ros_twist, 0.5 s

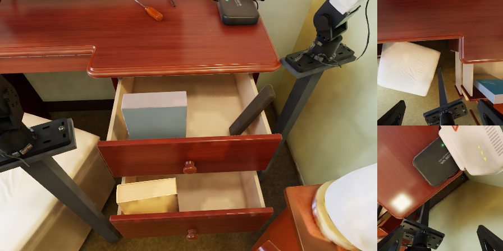R 214 -346 658, 24 4 -97, 51 -85 10, 95. L 247 337 664, 20 -13 -97, -39 -92 4, 95. Camera -391 180 842, 57 -24 -79, -39 -92 0

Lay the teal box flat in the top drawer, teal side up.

right_twist: {linear: {x: -0.062, y: 0.081, z: -0.068}, angular: {x: -0.17, y: 0.11, z: 0.66}}
right_gripper: {position: 0.087}
left_twist: {linear: {x: -0.044, y: -0.091, z: -0.050}, angular: {x: 0.10, y: 0.19, z: -0.45}}
left_gripper: {position: 0.095}
